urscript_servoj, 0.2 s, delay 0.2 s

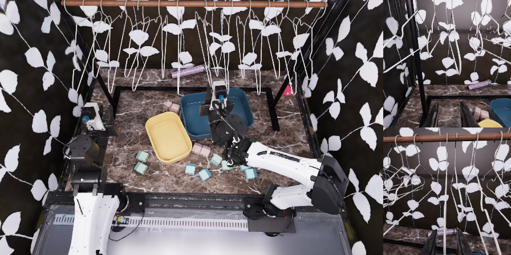R joints 58 75 53 39 49 -13, 306 -48 394, 97 14 18, 14 -99 0, 25. L joints 4 20 33 -8 2 0, 244 308 342, 100 1 5, 1 -100 0, 26. Camera -170 9 961, 49 1 -87, 3 -100 0
servoj([1.0195, 1.3146, 0.9228, 0.6879, 0.8546, -0.2187]) # right
rq_move(188) # right
servoj([0.0628, 0.3547, 0.5745, -0.1477, 0.0387, -0.0086]) # left
rq_move(184) # left

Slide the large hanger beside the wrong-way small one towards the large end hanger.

servoj([1.0093, 1.3293, 0.9340, 0.6764, 0.8346, -0.2195]) # right
rq_move(186) # right
rq_move(183) # left
